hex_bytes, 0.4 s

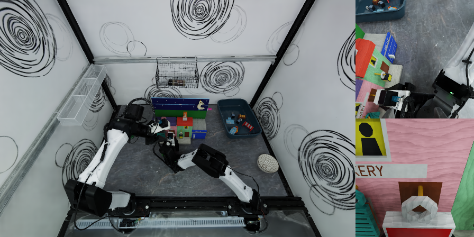R -44 838 528, 2 17 98, 100 0 -2, 45. L -68 605 393, 75 63 19, 13 14 -98, 38. Camera 890, 0 77 64, 100 0 0

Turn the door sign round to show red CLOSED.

80D805842800800800FFF7FC7FE803800800800904
